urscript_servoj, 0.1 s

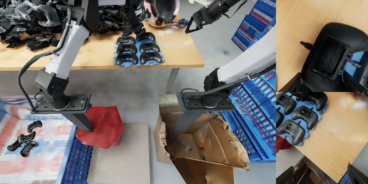R joints -7 73 63 -56 -24 -41, 294 -275 177, 43 36 -83, 64 -77 -1, 91. L joints -32 148 136 -53 12 24, 492 -35 41, 25 -38 -89, -85 -53 -1, 71. Camera -249 -3 418, 59 -2 -81, -2 -100 1
servoj([-0.1193, 1.2749, 1.1060, -0.9785, -0.4183, -0.7133]) # right
rq_move(2) # right
servoj([-0.5576, 2.5893, 2.3734, -0.9210, 0.2040, 0.4202]) # left
rq_move(58) # left

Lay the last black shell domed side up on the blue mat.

rq_move(1) # right
servoj([-0.5603, 2.5975, 2.3355, -0.8879, 0.2193, 0.4204]) # left
rq_move(71) # left
